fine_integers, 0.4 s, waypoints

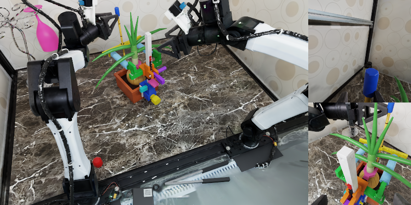R 309 -70 314, 59 70 -40, 76 -65 -1, 81. L 512 63 322, 48 -87 11, -87 -47 10, 32. Camera -237 166 730, 59 -21 -78, -34 -94 0
30908,-7025,31422,-20931,-9570,-13584,8092,51204,6312,32218,14887,-7759,15679,3233

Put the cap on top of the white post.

27330,-4185,28148,-21354,-9628,-13023,7012,47386,8560,34320,14508,-7393,15661,5008
